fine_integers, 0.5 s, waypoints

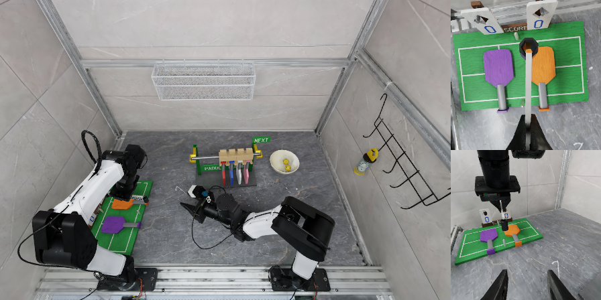R 234 101 166, 42 90 -11, 91 -42 -1, 43. L 260 348 156, 4 41 -91, 99 -14 -2, 5. Camera -128 -44 890, 64 0 -77, 0 -100 0
23393,10134,16617,-16200,-10182,-14433,4290,26009,34800,15592,-21350,-18370,-4385,465

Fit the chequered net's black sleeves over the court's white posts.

22041,4651,17370,-19568,-9205,-14909,4410,24665,41044,10938,-20440,-19320,-4514,0
